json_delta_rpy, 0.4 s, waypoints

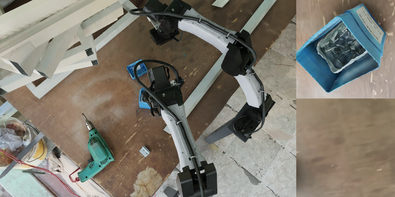R 486 -193 121, 18 0 -98, -31 -95 -6, 18. L 342 30 155, 28 -5 -96, -95 14 -29, 27. Camera 182 244 1135, 17 -21 -96, -76 -65 0

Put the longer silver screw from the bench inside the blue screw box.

{"right": {"position": {"x": -37.9, "y": -79.6, "z": 41.5}, "rotation": {"roll": -1.7, "pitch": -0.9, "yaw": 1.7}, "grip": 0.21}, "left": {"position": {"x": -8.0, "y": -52.4, "z": -11.0}, "rotation": {"roll": 4.3, "pitch": -1.0, "yaw": -15.6}, "grip": 0.28}}
